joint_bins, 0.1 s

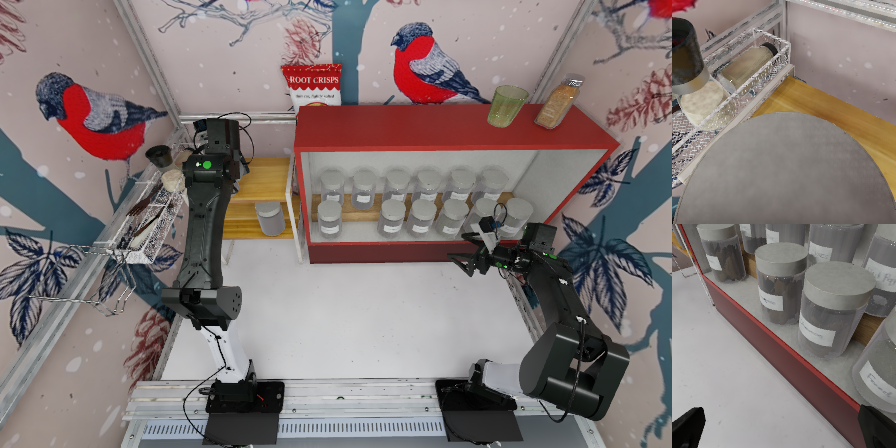R joints -23 76 57 -35 -62 -49, 332 -288 242, 61 69 -39, 74 -67 -2, 91. L joints -2 109 139 -68 -31 -21, 463 378 421, 69 50 -52, 58 -82 -1, 80. Camera -123 66 883, 65 0 -76, -1 -100 0

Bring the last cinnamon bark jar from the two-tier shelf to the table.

128 128 128 128 128 128 255 125 122 121 127 123 126 204
